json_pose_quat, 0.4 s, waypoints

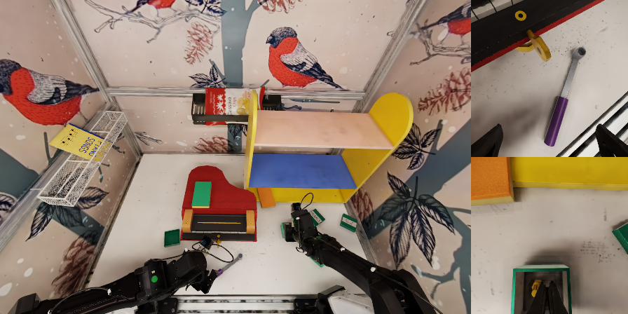R 285 -238 45, 58 2 -81, 3 -100 0, 6. L 121 110 95, 37 -42 -83, -56 -81 16, 91. Camera -50 21 875, 67 -1 -75, 0 -100 2
{"right": {"position": [0.285, -0.238, 0.045], "rotation": [0.006, -0.951, -0.015, -0.307], "gripper": 0.006}, "left": {"position": [0.121, 0.110, 0.095], "rotation": [0.158, 0.918, -0.265, 0.248], "gripper": 0.091}}

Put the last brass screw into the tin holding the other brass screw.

{"right": {"position": [0.282, -0.238, 0.041], "rotation": [0.007, -0.952, -0.021, -0.306], "gripper": 0.000}, "left": {"position": [0.132, 0.162, 0.119], "rotation": [0.161, 0.971, 0.029, 0.173], "gripper": 0.094}}
